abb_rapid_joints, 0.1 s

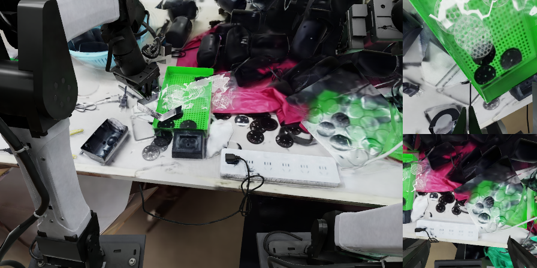R joints -14 77 98 -84 -5 -11, 275 -281 301, 46 -2 -89, -2 -100 1, 92. L joints -9 114 95 -71 10 29, 372 142 97, -2 -17 -99, -61 -78 14, 2. Camera -91 9 565, 59 -1 -81, -1 -100 0
T_ROB_R: MoveAbsJ [-13.5,77.5,98.4,-84.2,-4.7,-10.9], vmax, fine, tool0;
T_ROB_R: g_MoveTo 91.8;
T_ROB_L: MoveAbsJ [-9.1,113.7,95.2,-71.1,10.5,28.5], vmax, fine, tool0;
T_ROB_L: g_MoveTo 1.6;

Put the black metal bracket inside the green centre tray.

T_ROB_L: MoveAbsJ [-12.6,113.9,98.2,-75.1,5.4,10.9], vmax, fine, tool0;
T_ROB_L: g_MoveTo 0.0;
